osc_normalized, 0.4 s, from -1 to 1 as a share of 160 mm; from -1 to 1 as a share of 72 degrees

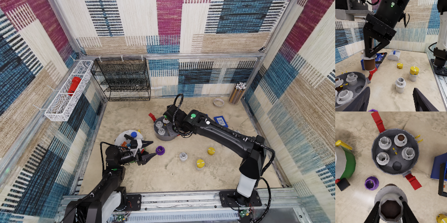R 311 26 208, 47 21 -86, 38 -93 -2, 30. L 207 136 196, 31 -95 1, -95 -31 0, 63. Camera -113 60 882, 63 -1 -78, -3 -100 -1

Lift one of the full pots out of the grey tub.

[-0.332, -0.244, 0.001, -0.008, 0.003, 0.034, 0.68, 0.049, -0.497, -0.147, -0.030, 0.003, -0.195, -0.39]
